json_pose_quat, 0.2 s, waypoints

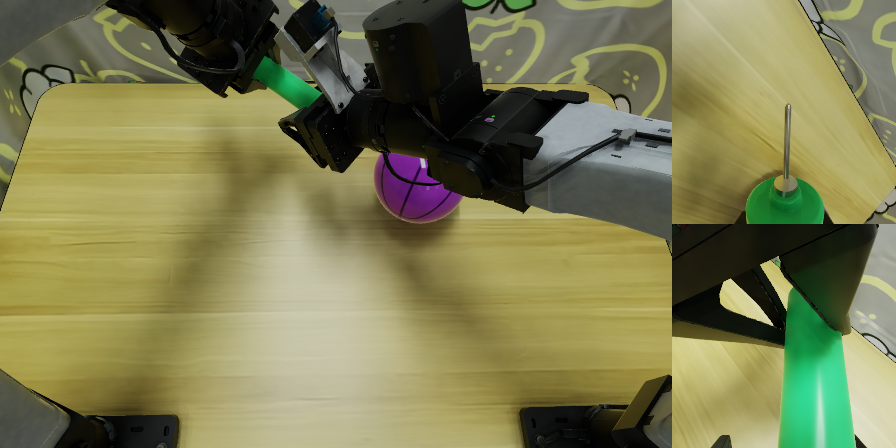R 359 57 178, 51 68 -52, 79 -61 -2, 53. L 411 102 189, 34 -32 -88, 67 -57 47, 30. Camera 56 33 551, 39 -3 -92, -2 -100 3
{"right": {"position": [0.359, 0.057, 0.178], "rotation": [0.222, -0.786, -0.380, -0.434], "gripper": 0.053}, "left": {"position": [0.411, 0.102, 0.189], "rotation": [0.225, 0.883, 0.402, 0.091], "gripper": 0.030}}

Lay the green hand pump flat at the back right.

{"right": {"position": [0.366, 0.056, 0.183], "rotation": [0.210, -0.788, -0.369, -0.445], "gripper": 0.054}, "left": {"position": [0.412, 0.106, 0.187], "rotation": [0.215, 0.882, 0.409, 0.099], "gripper": 0.017}}
